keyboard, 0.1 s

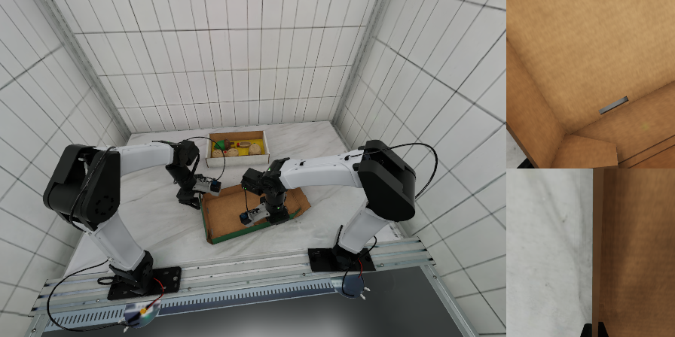R 72 640 317, 5 100 -3, -31 5 95, 2. L -199 633 398, 26 96 -9, -16 -5 -99, 62. Camera 675, 0 75 66, 100 0 0

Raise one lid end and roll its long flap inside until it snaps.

R> x2 L> d1 s1 q1 j1 x1
